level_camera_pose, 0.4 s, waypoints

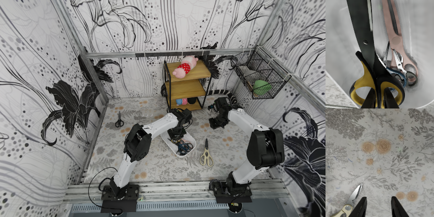R 325 756 485, 0 97 25, 96 -8 28, 37. L 71 780 402, 6 100 -2, 93 -5 36, 11. Camera 874, -2 76 65, 100 3 0
R581689371500597525596492528037 L518695351506600498593495536011

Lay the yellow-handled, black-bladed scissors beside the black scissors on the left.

R581689371500597525596492528036 L481693369503600497596498527000
